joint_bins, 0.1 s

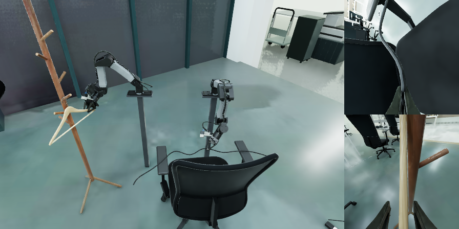R joints -80 135 48 50 -57 -26, 210 -695 854, 90 -29 -33, -34 -94 -10, 38. L joints 2 160 60 53 35 100, 433 229 690, 58 -55 -60, -66 12 -75, 6. Camera 1544 5 1779, -81 -2 -58, -3 100 0

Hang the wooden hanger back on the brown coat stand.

129 130 129 130 129 130 89 128 119 125 122 129 124 0
